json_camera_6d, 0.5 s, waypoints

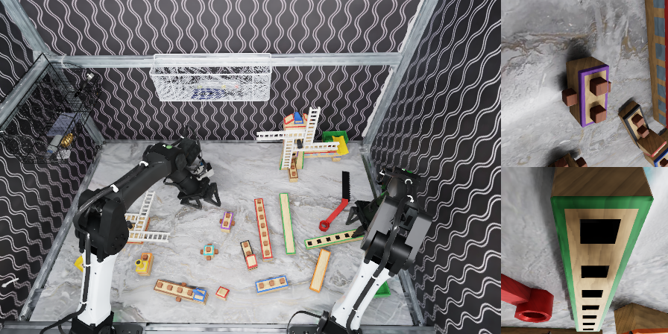R 331 201 916, -42 63 66, 18 76 -62, 45. L -138 122 925, 50 66 57, 84 -20 -51, 78. Camera 914, -1 -62 -79
{"right": {"position": [0.331, 0.201, 0.916], "rotation": [0.892, 0.142, 0.428, 0.176, 0.765, -0.620], "gripper": 0.045}, "left": {"position": [-0.138, 0.122, 0.925], "rotation": [0.221, -0.729, 0.648, 0.840, -0.195, -0.506], "gripper": 0.078}}

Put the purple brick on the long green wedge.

{"right": {"position": [0.331, 0.201, 0.916], "rotation": [0.892, 0.144, 0.428, 0.175, 0.764, -0.622], "gripper": 0.045}, "left": {"position": [-0.135, 0.128, 0.931], "rotation": [0.705, -0.693, 0.149, 0.512, 0.352, -0.784], "gripper": 0.078}}
